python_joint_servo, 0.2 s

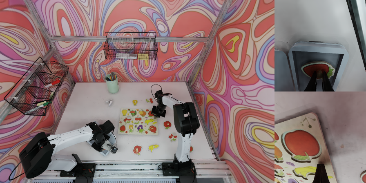R joints 13 115 78 -53 -11 31, 349 -197 23, -4 19 -98, -34 -93 -17, 0. L joints -45 78 39 -53 -1 74, 133 174 30, -1 2 -100, -86 50 3, 12. Camera -127 -48 895, 65 -1 -76, -1 -100 0
right.servo_j([0.220, 2.001, 1.356, -0.919, -0.193, 0.549])
right.gripper.move(0.000)
left.servo_j([-0.780, 1.354, 0.679, -0.918, -0.018, 1.300])
left.gripper.move(0.012)

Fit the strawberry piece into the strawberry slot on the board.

left.servo_j([-0.779, 1.239, 0.705, -0.985, -0.016, 1.303])
left.gripper.move(0.000)
